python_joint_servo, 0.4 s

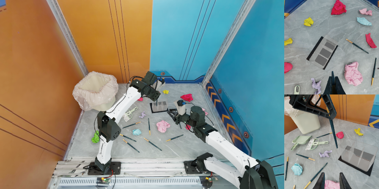R joints 20 57 32 4 -24 1, 292 -122 200, 66 68 -33, 67 -73 -17, 24. L joints -38 117 125 -61 12 9, 387 -41 247, 34 -52 -78, -79 -61 7, 6. Camera -121 64 867, 65 0 -76, -1 -100 -1
right.servo_j([0.349, 0.997, 0.559, 0.074, -0.420, 0.022])
right.gripper.move(0.024)
left.servo_j([-0.663, 2.036, 2.174, -1.062, 0.213, 0.155])
left.gripper.move(0.006)

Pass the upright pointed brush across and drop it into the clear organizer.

right.servo_j([0.223, 1.294, 1.021, -0.852, -0.172, 0.099])
right.gripper.move(0.023)
left.servo_j([-0.597, 2.225, 2.349, -0.906, 0.283, 0.085])
left.gripper.move(0.000)
